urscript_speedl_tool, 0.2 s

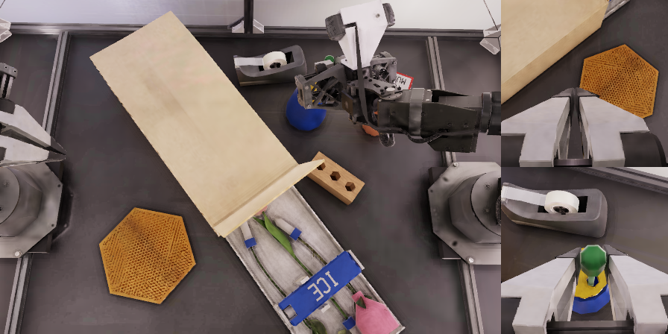R 137 569 353, -22 65 72, 96 0 30, 15. L -228 431 152, 57 82 -1, -1 0 -100, 0. Camera 773, 1 95 30, 100 -1 0

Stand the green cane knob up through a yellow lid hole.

speedl(in_tool([-0.074, -0.002, 0.062, -0.06, -0.02, -0.02]), a=5) # right
rq_move(255) # right
speedl(in_tool([0.000, 0.000, 0.000, 0.00, 0.00, 0.00]), a=5) # left
rq_move(255) # left
